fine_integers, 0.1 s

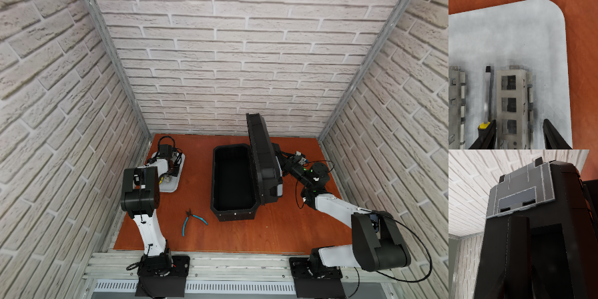R 394 -164 265, 77 64 5, -13 24 -96, 22. L 449 365 34, 45 13 -88, -8 -98 -19, 48. Camera -104 79 884, 64 -1 -77, 1 -100 2
39426,-16441,26496,-12903,8388,-4853,2208,44876,36497,3449,-28924,1847,-6779,4793

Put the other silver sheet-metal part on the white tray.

38825,-16681,30115,-12621,7811,-5371,0,45217,36667,5556,-28529,1705,-7459,4893
